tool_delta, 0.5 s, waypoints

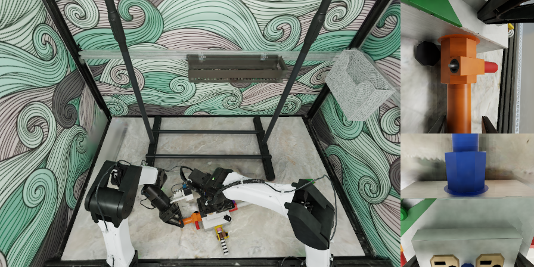R 62 784 255, 2 100 0, 96 -2 26, 76. L -69 816 220, 65 59 -49, 18 -74 -65, 32. Camera 844, 1 78 63, 100 -1 0

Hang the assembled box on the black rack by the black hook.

R500500500500500500459 L502497483502500502499
